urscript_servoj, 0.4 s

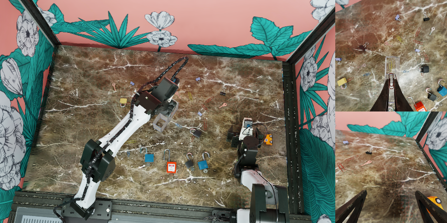R joints 0 91 22 38 7 -3, 375 -326 61, 85 -12 -52, -8 -99 11, 97. L joints -34 127 115 -56 0 -7, 435 10 132, 32 -23 -92, -46 -89 6, 9. Camera 61 -17 1226, 30 2 -95, 8 -100 0
servoj([-0.0071, 1.5941, 0.3851, 0.6628, 0.1192, -0.0513]) # right
rq_move(0) # right
servoj([-0.5958, 2.2096, 2.0142, -0.9714, 0.0075, -0.1298]) # left
rq_move(231) # left

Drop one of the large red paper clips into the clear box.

servoj([-0.6061, 2.2057, 2.0068, -0.9533, -0.0052, -0.1126]) # left
rq_move(240) # left
